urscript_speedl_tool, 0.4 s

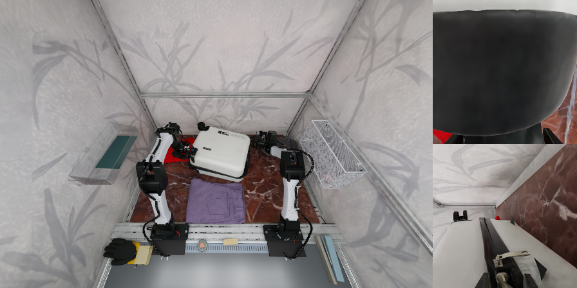R 228 783 696, -84 23 49, 24 97 -5, 27. L -204 729 523, 27 96 13, -34 22 -91, 60. Camera 892, -1 77 64, 100 1 0

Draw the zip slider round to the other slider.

speedl(in_tool([-0.009, -0.010, -0.080, -0.01, 0.04, 0.00]), a=5) # right
rq_move(178) # right
speedl(in_tool([0.005, 0.005, -0.088, 0.02, 0.00, 0.01]), a=5) # left
rq_move(42) # left
